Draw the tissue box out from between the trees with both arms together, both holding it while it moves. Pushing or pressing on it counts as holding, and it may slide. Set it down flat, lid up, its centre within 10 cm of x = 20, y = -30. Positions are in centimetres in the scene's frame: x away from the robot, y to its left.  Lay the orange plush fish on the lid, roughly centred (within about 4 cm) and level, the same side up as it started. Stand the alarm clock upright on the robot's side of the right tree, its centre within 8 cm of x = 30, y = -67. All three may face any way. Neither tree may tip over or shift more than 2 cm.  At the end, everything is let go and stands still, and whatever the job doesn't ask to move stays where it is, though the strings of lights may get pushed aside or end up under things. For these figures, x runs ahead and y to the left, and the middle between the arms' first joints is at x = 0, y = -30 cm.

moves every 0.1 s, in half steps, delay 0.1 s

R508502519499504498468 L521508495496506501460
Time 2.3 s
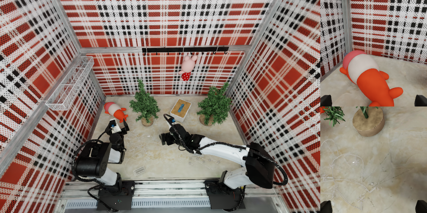C549 R506683350451565558587527542087 L425678372471501596596496529087

R515504536498510497468 L542516490491510501460
R531506573497520492483 L580532479481518504460
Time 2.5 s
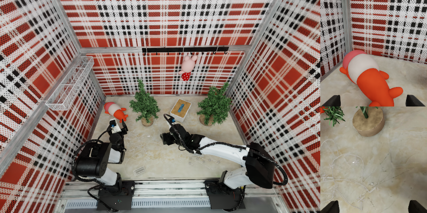C549 R508684351452566559587527541056 L427680371473503596596497527048

R540502604495526489500 L610538470473524504460
R545494622496530488500 L625544467467528506462
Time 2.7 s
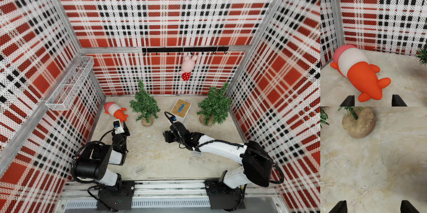C549 R511685359459568560591525534056 L437681370482507598598499518019

R550494626497530485500 L626552468464526508482
R553500619497528482500 L625562474459524511500
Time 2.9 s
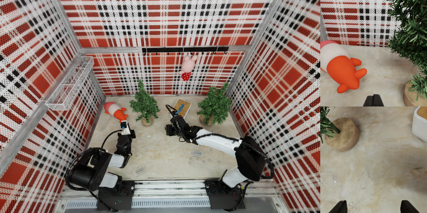C549 R514684369465570563594524525056 L449683367492513599600501507000

R559506617498530480500 L628556484459522511500
R564508617498530480500 L630540498462520512500
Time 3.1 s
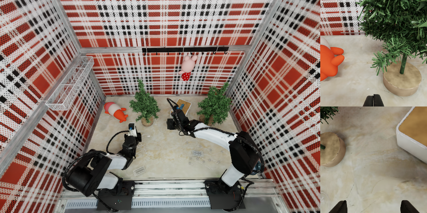C549 R518685379473571565596521517056 L461688365501523597600505497000

R566506617498530480500 L629536503462520512500
R569506618498532480500 L628544513460518513500
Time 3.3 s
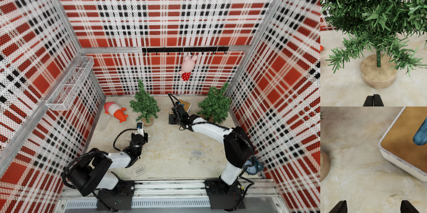C549 R523686389481573566598518509056 L473688366509530595599506489000

R572506618499532481500 L629548521459518514500
R575510619499534481500 L626548534457518512500
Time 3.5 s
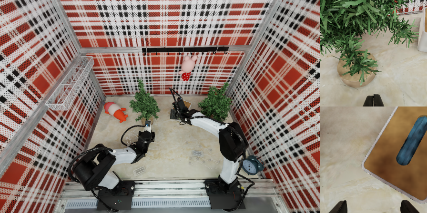C549 R527686399489573567599515500056 L485691368513539591598508482000

R579514618497536482500 L626544544455518509500
R582516618499538484500 L622544554451520507500
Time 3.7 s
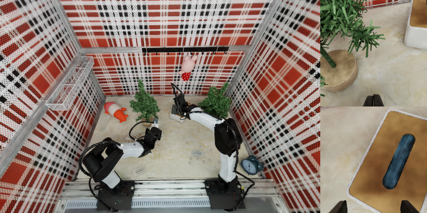C549 R532687409497573568599512492056 L495693373516547587597508478000

R584518617500540486500 L622548557447524505500
R585522609501538487500 L613550551445526502500
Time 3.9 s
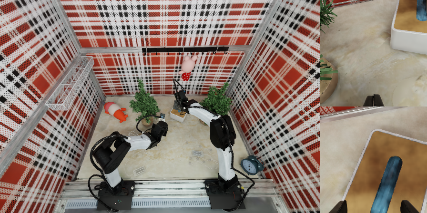C549 R538688420505573568598509483056 L506694380520556581596506472000

R582524601504536488500 L604554545445526502500
R570524573503530491500 L573550532452520501500
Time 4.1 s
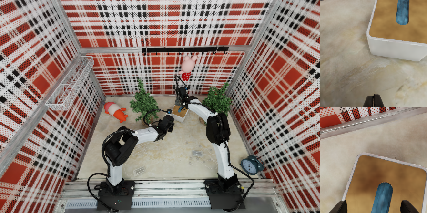C549 R543689429512571569597508475056 L517697385527564572593502464000

R557520551503524491500 L549544522460514501500
R536512524500516493500 L518536502471508503500
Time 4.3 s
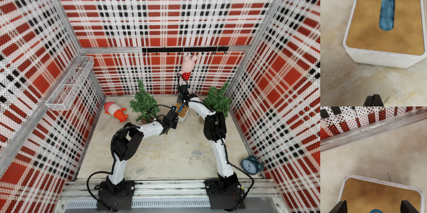C549 R548691435517571569595507469056 L522699388530570565592498460000

R521504512501510494500 L504524495480504502500
R512500504499508496500 L496516491488502501500
